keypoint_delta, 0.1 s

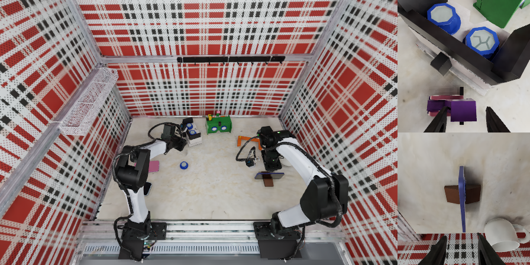R 355 738 378, 26 97 2, 1 -2 100, 34. L -104 816 593, 36 72 59, 86 -1 -51, 47. Camera 885, 0 77 63, 100 0 0

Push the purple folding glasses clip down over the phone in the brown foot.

R500500500500501496500500505 L501499502503497502494496505
